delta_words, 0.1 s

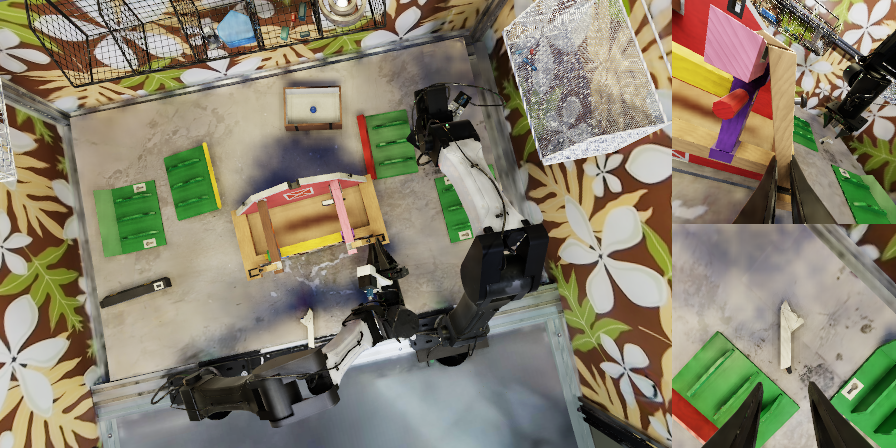R 237 803 273, 23 92 31, 81 0 -59, 44. L 91 770 17, -26 2 97, 85 -47 24, 13. Camera 867, 0 100 8, 100 0 0

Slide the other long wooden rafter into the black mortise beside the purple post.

R right 0 close 1 L right 1 down 4 away 1 tipaway 1 cw 1 tipright 1 close 13
